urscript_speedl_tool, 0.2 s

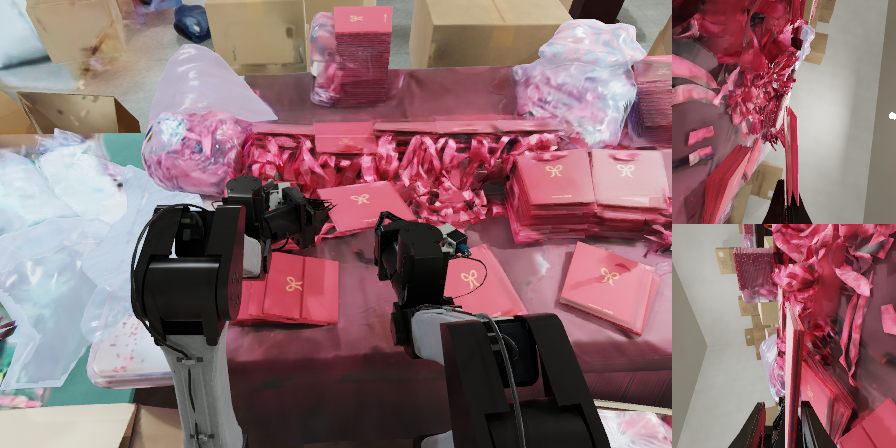R 84 588 509, -16 24 96, 3 97 -24, 27. L -7 613 576, 82 15 55, 1 -97 25, 3. Camera 749, 0 76 65, 100 0 0

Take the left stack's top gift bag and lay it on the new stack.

speedl(in_tool([-0.002, 0.002, 0.029, 0.00, 0.00, 0.00]), a=5) # right
rq_move(183) # right
speedl(in_tool([0.000, 0.000, 0.000, 0.00, 0.00, 0.00]), a=5) # left
rq_move(255) # left
